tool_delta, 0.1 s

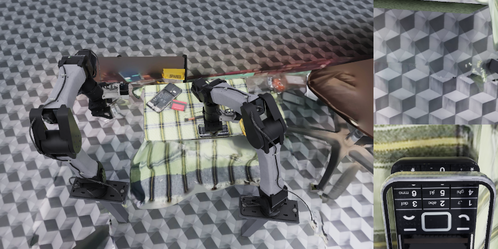R 106 978 573, 11 99 0, 8 -1 -100, 52. L -289 855 585, 27 96 3, 15 -1 -99, 70. Camera 1015, 0 86 52, 100 0 0

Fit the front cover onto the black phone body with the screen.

R502498504500500500496 L500500500500500500501
